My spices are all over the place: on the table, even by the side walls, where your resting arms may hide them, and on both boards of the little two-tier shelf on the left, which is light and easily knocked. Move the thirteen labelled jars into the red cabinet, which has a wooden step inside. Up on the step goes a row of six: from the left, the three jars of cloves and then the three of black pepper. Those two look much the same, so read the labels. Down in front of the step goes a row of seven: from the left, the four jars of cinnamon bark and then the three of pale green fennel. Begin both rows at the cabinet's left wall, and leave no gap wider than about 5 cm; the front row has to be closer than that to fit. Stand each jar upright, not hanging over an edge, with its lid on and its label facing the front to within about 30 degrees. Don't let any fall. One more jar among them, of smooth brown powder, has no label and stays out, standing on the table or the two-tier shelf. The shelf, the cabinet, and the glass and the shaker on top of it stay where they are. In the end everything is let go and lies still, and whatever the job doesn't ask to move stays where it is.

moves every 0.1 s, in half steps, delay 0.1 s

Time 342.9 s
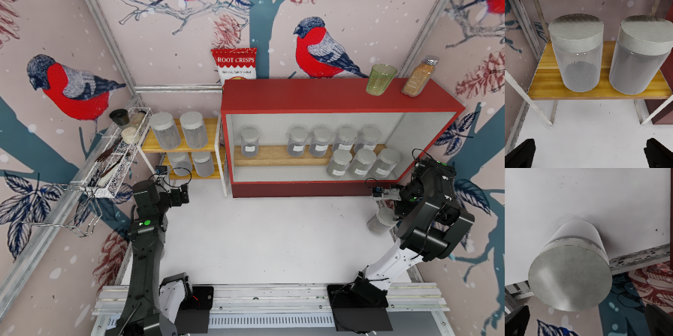C550 R641686351500600502528498596091 L427657362498544590600500502092

R483492472491494501500
R483492472491494501500
R484492474491496501500
R487496480490498503500
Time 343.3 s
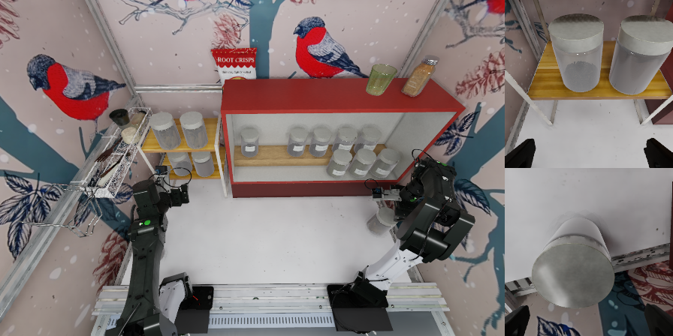C550 R641685350501600502526498596091 L427657362498544590600500502092

R491500484492498503500
R496502490
R499502497
hold
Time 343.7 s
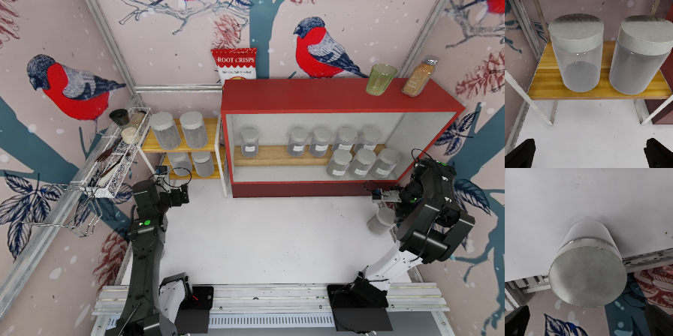C550 R639684348500600498525502597091 L427657362498544590600500502092

hold
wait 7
R508522512505502498500
R513542520509502495500
R510556517506502496500
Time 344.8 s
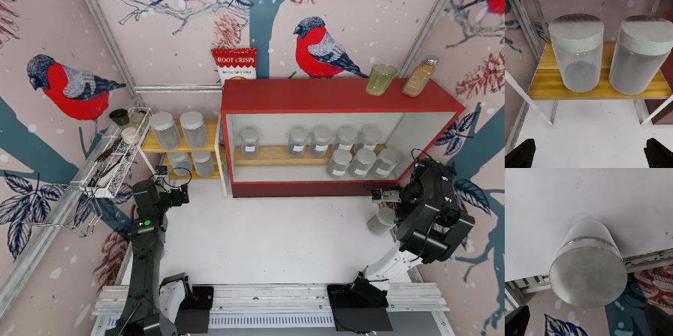C550 R639686348501600499525501597091 L427657362498544590600500502092

R506558511
R504548510
R505542509503500499500
R503538508
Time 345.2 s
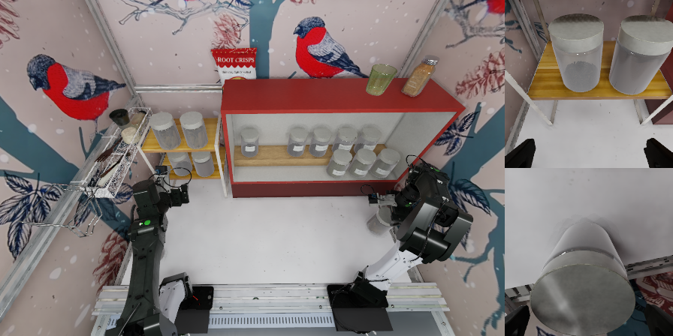C550 R640693349501600500525500597091 L427657362498544590600500502092

R503536508
R500536504
R501534503
R499536502
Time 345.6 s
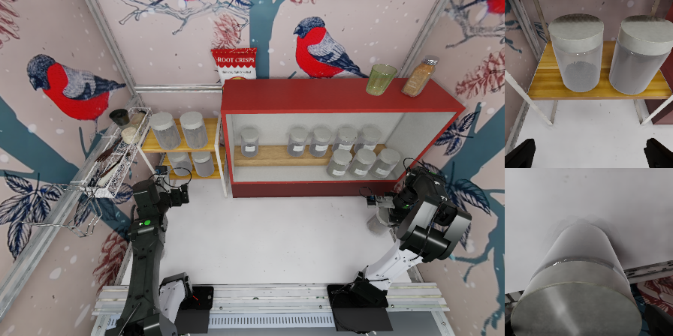C550 R640697349501600500525499597091 L427657362498544590600500502092

R501536503
R501538503
R499546502
R499552502
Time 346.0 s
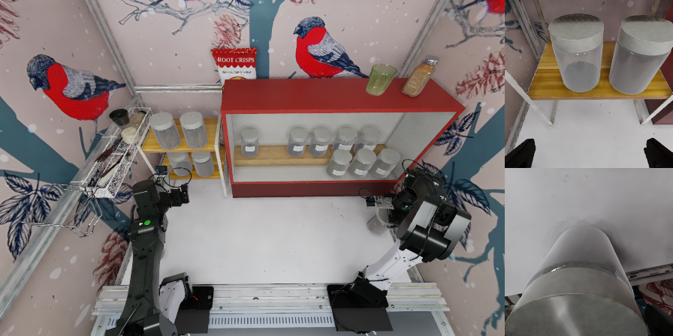C550 R640698349502600500525499597091 L427657362498544590600500502092

R499560502
R497568501497502503500
R496576499496502505500
R496572499496502505500
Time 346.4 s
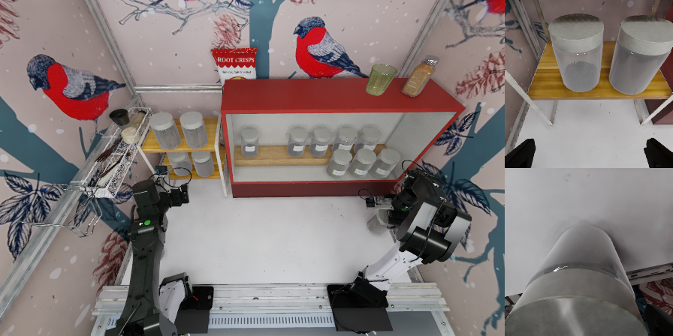C550 R640698348502600501525499597091 L427657362498544590600500502092

R496568500496500505500
R497566501496500505500
R497566501496500505500
R497566501496502505494
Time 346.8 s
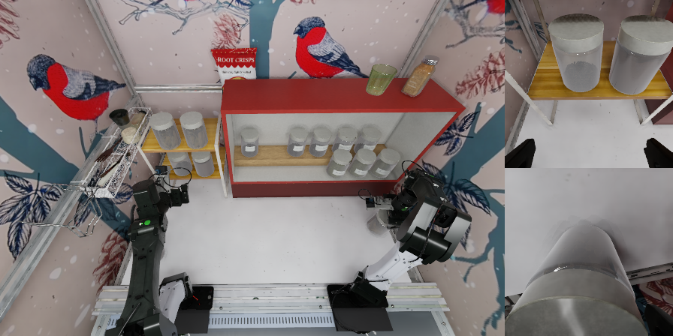C550 R640698348503600501525498597091 L427657362498544590600500502092

R497566501496502505494
R499566504496502505488
R497568503495500507488
R498568506498500506488
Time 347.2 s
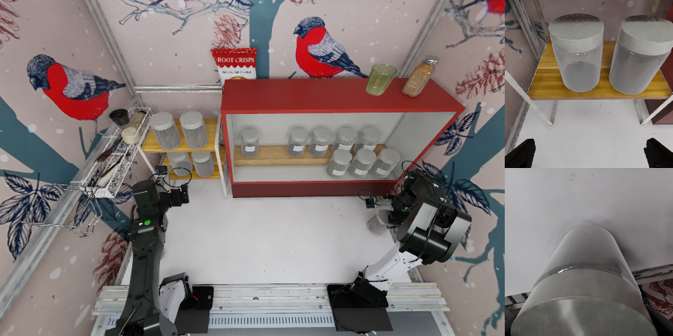C550 R639698347503600500525500597080 L427657362498544590600500502092

R497568507498500506488
R497568507498502506494
R497568507498502506494
R500550511498502506494
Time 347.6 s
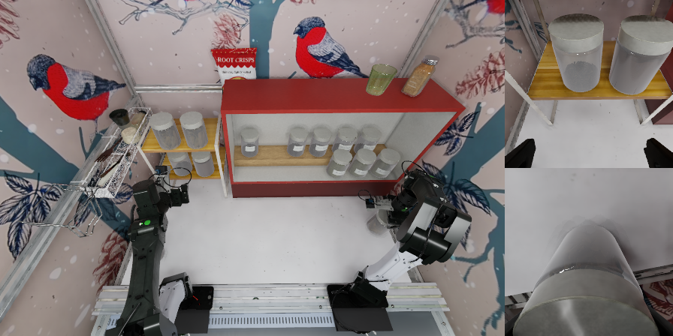C550 R639698347503600500525500597080 L427657362498544590600500502092

R501532513500500504504
R499520508498500506500
R495510502498500506500
R495510502
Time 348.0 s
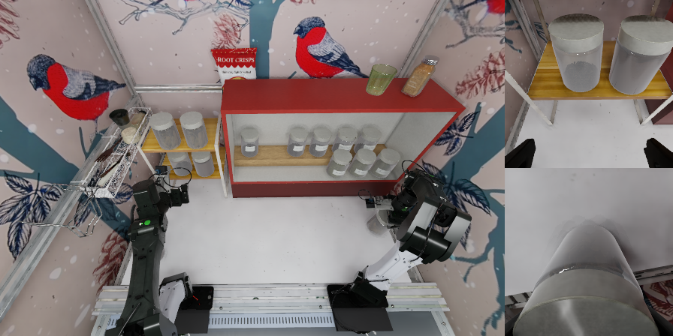C550 R640698347502600499525501597080 L427657362498544590600500502092

R496510505
R496510505
R496510505
R496510505
R496510505
R496510505
R497510503
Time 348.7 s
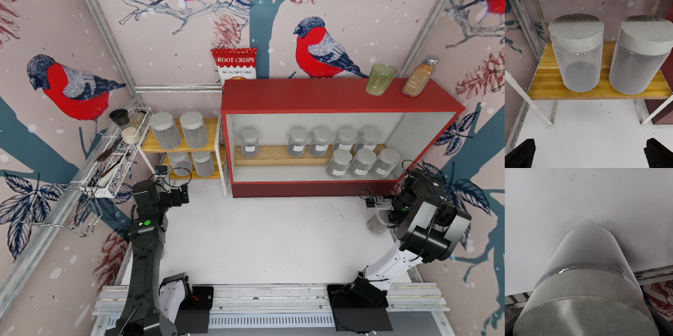C550 R640698347502600498525501597080 L427657362498544590600500502092

R497510503
R497510503
R497510503501502503514
R497510503501502503513
R495510502500500504509
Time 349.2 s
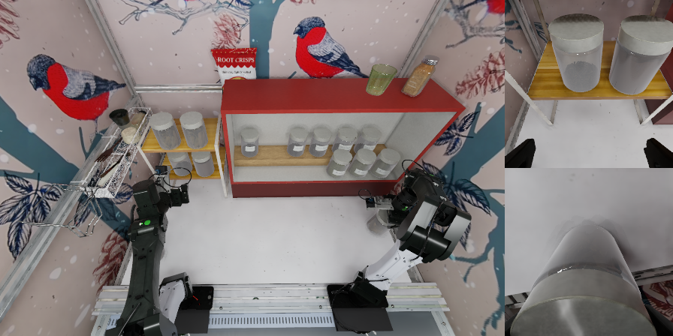C550 R640698348502600499525501597086 L427657362498544590600500502092

R494510498
R494510498
R494510498
R494526498
R496540499499502502500
R496548499
R493554495
R494562498
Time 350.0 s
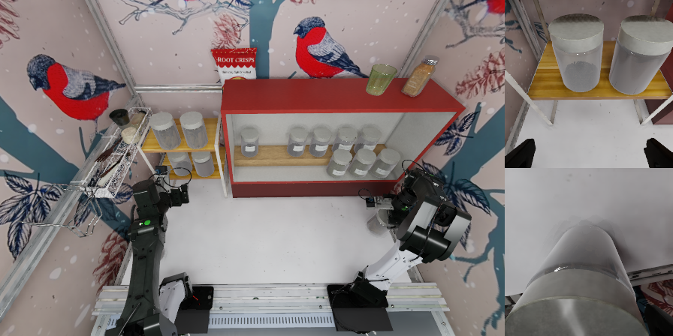C550 R640698348502600500525500597091 L427657362498544590600500502092

R494568498496500505500
R493574495495500507500
R493578495493500506500
R496572500496500505500
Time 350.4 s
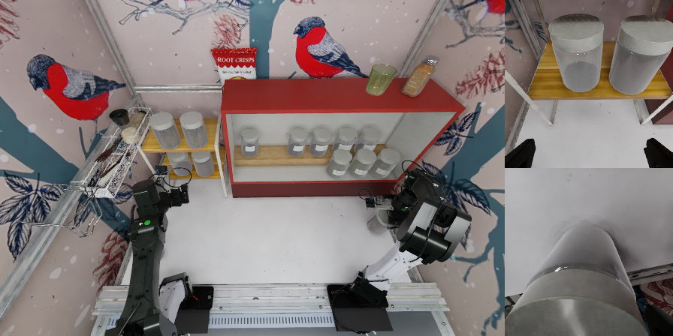C550 R640698348503600501525499597091 L427657362498544590600500502092

R499564504
R499564504
R499564504496500505500
R497566501496500505494
R497566501496500505494
R499566504496500505488
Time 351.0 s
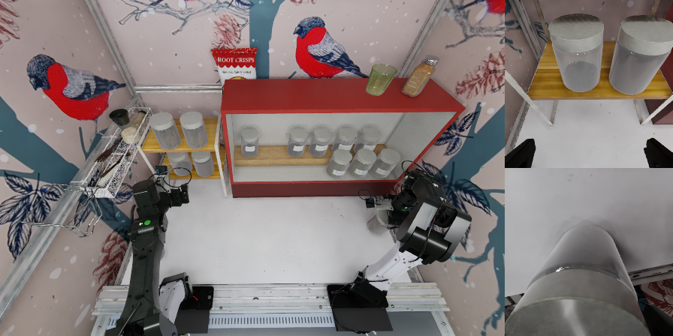C550 R640698348502600500525499597087 L427657362498544590600500502092

R500564506499500504488
R499564508499500504488
R500564511500500504488
R500564511500500504494
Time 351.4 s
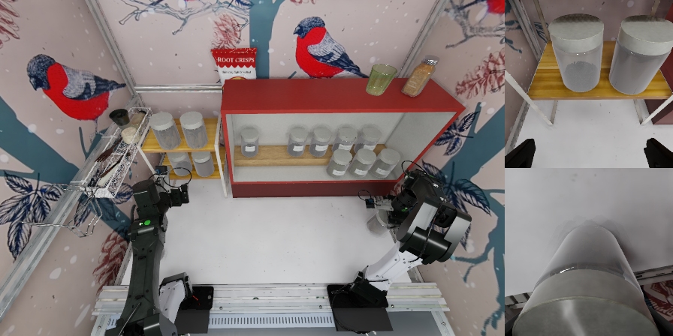C550 R639698347502600499525500597080 L427657362498544590600500502092

R500564511500500504494
R499550508499500504494
R497536507498500506504
R496522505
R497508503498500506500
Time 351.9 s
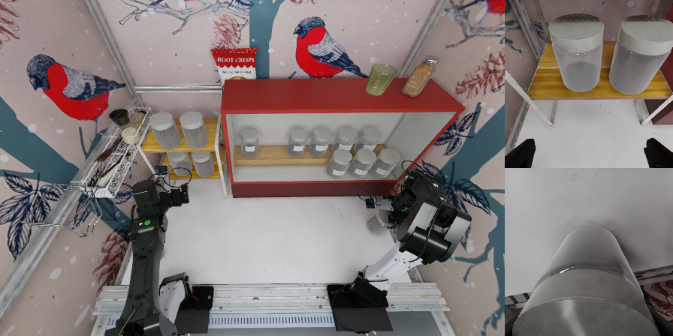C550 R639698347502600498525501597080 L427657362498544590600500502092

R497508503
R495508502
R496508505
R496510505
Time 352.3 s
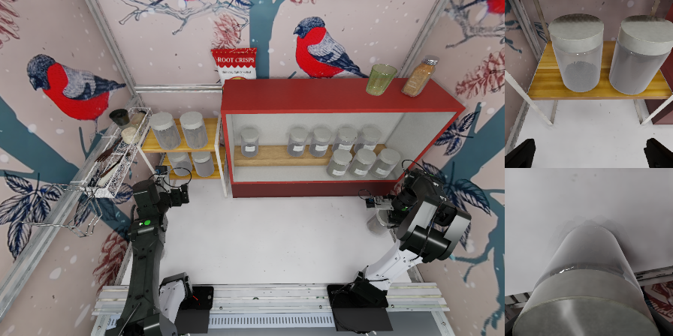C550 R640698347501600498525502597080 L427657362498544590600500502092

R496510505
R496510505
R496510505
R496510505
R496500505503500503514
R498492506503500503512
R497488503501500503509
R497482501
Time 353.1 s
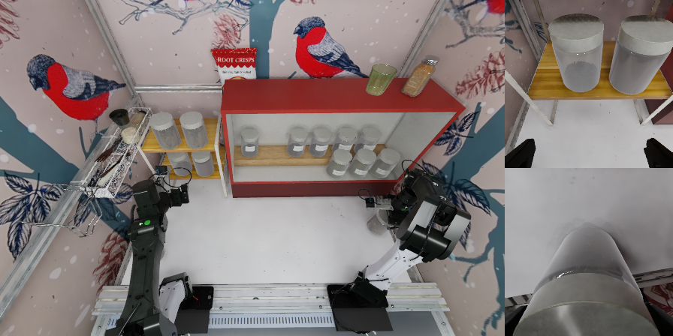C550 R639699348500600498525502597091 L427657362498544590600500502092

R498478499
R497482497
R497486497
R497486497
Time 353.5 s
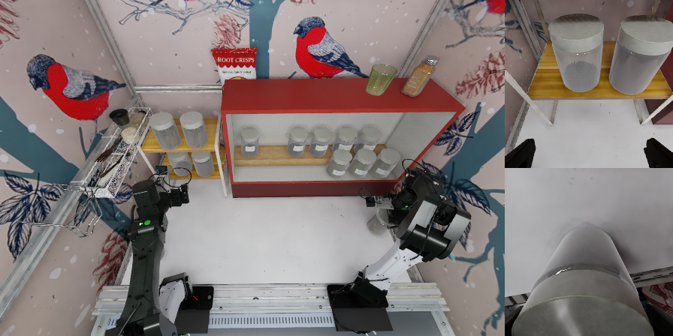C550 R639698348500600498525502597091 L427657362498544590600500502092

R497486497
R497486497
R498488499
R500488500
